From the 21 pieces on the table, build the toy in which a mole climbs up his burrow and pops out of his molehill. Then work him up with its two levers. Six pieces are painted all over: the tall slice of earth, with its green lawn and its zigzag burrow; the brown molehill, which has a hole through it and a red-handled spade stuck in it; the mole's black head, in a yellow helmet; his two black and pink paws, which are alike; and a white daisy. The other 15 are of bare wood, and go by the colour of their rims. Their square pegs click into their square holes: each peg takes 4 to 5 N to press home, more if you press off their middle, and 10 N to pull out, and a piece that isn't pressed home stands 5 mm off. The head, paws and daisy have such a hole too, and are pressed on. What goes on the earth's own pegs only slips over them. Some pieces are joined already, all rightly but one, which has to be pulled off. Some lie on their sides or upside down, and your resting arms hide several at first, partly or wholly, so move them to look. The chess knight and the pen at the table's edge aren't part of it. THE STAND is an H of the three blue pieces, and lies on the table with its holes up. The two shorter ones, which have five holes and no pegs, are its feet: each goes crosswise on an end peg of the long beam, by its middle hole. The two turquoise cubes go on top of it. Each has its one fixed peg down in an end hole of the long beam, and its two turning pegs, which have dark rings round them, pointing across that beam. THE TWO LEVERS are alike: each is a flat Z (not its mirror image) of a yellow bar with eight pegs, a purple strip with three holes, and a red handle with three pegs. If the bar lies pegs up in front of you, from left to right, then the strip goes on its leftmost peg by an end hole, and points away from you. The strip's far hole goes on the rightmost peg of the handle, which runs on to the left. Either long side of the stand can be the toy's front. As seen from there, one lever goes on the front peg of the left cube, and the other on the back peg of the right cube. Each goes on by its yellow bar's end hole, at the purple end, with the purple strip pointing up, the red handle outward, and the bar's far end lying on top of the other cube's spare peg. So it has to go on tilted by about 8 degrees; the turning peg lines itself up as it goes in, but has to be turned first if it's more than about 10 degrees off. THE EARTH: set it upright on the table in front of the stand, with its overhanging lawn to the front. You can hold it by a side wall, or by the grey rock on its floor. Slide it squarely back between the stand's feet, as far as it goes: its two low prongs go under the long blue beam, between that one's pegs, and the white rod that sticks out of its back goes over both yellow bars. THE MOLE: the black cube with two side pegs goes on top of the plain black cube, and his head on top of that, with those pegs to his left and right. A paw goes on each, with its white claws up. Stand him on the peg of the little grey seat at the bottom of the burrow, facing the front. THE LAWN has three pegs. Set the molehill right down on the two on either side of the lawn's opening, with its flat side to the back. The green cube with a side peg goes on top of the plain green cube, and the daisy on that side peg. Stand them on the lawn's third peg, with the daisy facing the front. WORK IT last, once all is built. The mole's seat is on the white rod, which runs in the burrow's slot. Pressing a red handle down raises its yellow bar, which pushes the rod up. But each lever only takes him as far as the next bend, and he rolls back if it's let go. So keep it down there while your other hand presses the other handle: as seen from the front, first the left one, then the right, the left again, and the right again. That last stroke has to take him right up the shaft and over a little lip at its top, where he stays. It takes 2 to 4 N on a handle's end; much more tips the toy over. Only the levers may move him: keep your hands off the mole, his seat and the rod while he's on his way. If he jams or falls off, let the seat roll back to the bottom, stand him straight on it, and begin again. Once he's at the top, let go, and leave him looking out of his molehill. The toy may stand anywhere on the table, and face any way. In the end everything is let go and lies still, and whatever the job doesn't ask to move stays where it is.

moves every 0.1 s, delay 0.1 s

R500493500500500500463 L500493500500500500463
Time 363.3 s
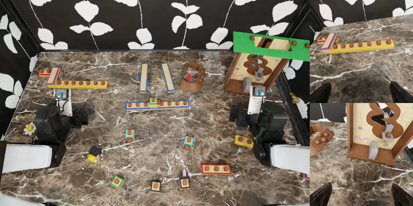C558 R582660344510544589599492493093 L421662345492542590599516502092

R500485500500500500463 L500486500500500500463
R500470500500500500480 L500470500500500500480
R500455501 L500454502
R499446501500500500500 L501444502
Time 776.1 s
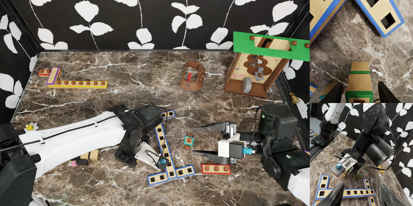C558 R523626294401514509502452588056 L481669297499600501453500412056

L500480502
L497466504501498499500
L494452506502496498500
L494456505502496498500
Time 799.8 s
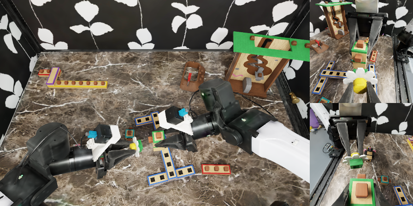C558 R497628296408538487488503599031 L484629291591529529532496405020

L501483504507499496490
L501483504507499495490
L501483504507499495490
L501483504507499495490
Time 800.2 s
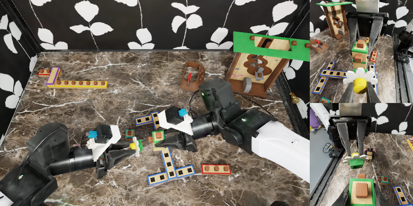C558 R497628296408538487488503599031 L484628291591529529532496405020

L501484503507499496490
L501484503506499496490
L501485503506499496490
L501485503506499496490
L501485503506499496490
L501485503507499496490
L501485503507499496490
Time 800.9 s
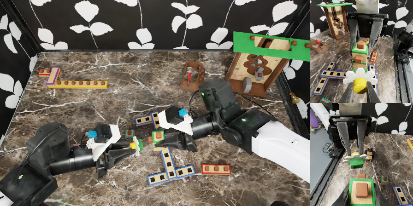C558 R497628296408538487488503599031 L484628291591528530532496405020

L501486503506499496490
L501488502505499497490
L501489502505499497490
L501489502505499497490
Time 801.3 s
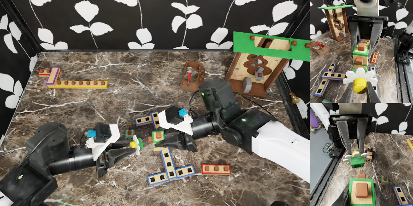C558 R497628296408538487488503599031 L484627291591527530532497405020

L500490502504499497490
L500490502504499497490
L500490502504500498490
L500490502504500498490
L500490501505500498490
L501489500505500497490
L501489501505500497490
L500490502504500497490
L500490502505500498490
L500489501505500497490
L501489500505500497490
L501489501505500497490
L500490501504500498490
L500490501504500498490
L500489501505500498490
L500489501505500498490
L500490501504500498490
L500490501504500497490
L500490501504500497490
L500489501505500498490
L501489501505500498490
L501489501505500498490
L500489501504500497490
L500492501503500498490
L500497500501500499490
L501500500500500500490
hold
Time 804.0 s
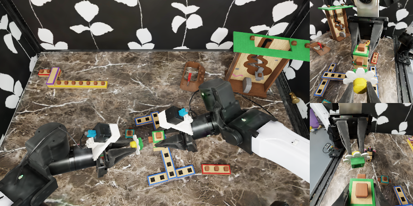C558 R497628296408538487488503599031 L484627291591527530532497405020

hold
L500497499
L500496499
L500496500
L500497500
L500497500
L500496500
L500497500
L500497500
L500497500
L500497500
L500496500
L500497500
L500498500
L500495500503499499490
L500492500504499498490
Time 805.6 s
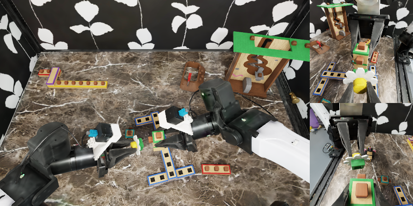C558 R497628296408538487488503599031 L484628291591528530532496405020

L501491500505499497490
L501490500505498497490
L501491501505498497490
L501490502505498497490
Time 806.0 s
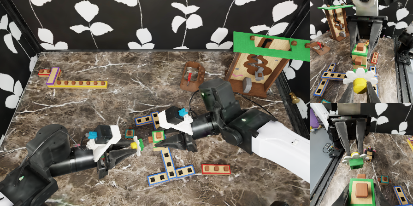C558 R497628296408538487488503599031 L485627291591527531533498406020

L500491503505498498490
L500493503504499498490
L500493502503499498490
L500493502503500498490
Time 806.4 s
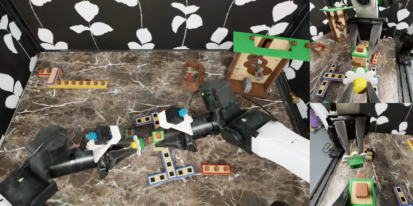C558 R497628296408538487488503599031 L485627291591526532534499406020

L500493502503500498490
L500493502503500498490
L500493501504500498490
L500492501504500498490
L500494501503500498490
L500495501503500498490
L500495501
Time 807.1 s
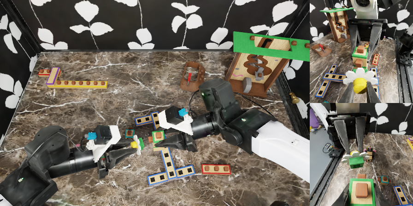C558 R497628296408538487488503599031 L485626291591525532534499406020

L500495501
L500495501
L500495500
L500495500
L500496500
L500496500
L500496500
L500496500
L500496500
L501495500
L500496500
L500496501
L500496501
L500495500
L500496500
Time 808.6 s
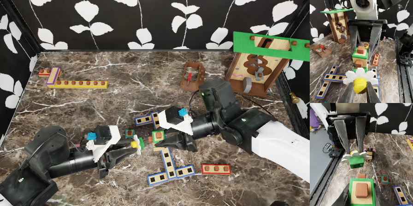C558 R497628296408538487488503599031 L485626291591525533534500406020

L500496500
L500496500
L500496501
L500496501
L500496501
L500496500
L500496500
L500496500
L504495502
L507494503
L509493503503499498490
L510493504503499498490
L509491505503498498490
L507491506503498498490
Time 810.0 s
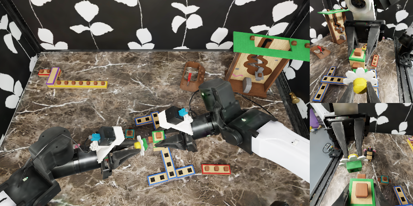C558 R497628296408538487488503599031 L487626291592524532533500405020

L507490506503498498490
L507489506503498498490
L506488505503499497490
L504487504503499497490
